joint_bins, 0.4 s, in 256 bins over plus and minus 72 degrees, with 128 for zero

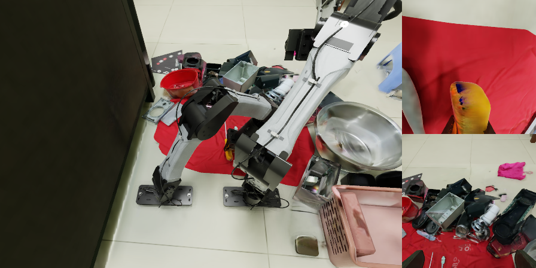R joints -40 69 105 -71 -35 -22, 262 -253 434, 88 0 -48, 0 -100 -1, 92. L joints -60 120 86 -80 -13 114, 179 -81 42, -1 45 -89, -5 89 45, 24. Camera -251 0 730, 59 4 -81, 3 -100 -2

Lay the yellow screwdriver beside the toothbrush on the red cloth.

128 128 128 128 128 128 255 128 129 127 130 128 129 0
